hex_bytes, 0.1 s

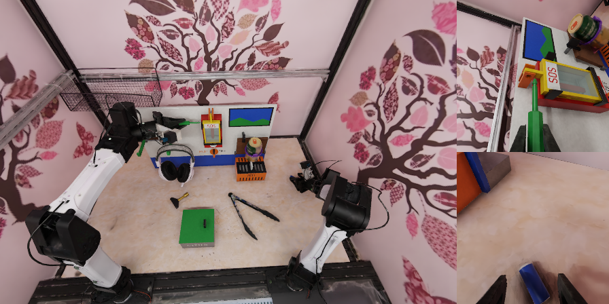R 358 780 520, -38 51 77, 89 -2 45, 50. L -164 433 517, 84 16 52, 2 94 -34, 13. Camera 817, 1 75 66, 100 -1 0

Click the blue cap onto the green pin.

7DF802821800800800783800800800800800800FFF
